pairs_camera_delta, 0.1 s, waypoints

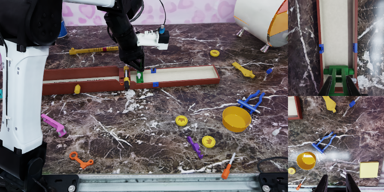R 370 -103 573, 1 54 84, 100 -1 0, 26. L -11 -94 750, 35 63 70, 6 73 -68, 21. Camera 540, -2 -70 -72

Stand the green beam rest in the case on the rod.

R: position x=+0 y=+0 z=-1 rotation rx=+0.8 ry=+0.3 rz=-0.3 grip=+1 | L: position x=-4 y=+0 z=+0 rotation rx=+0.0 ry=+0.3 rz=+0.1 grip=-11
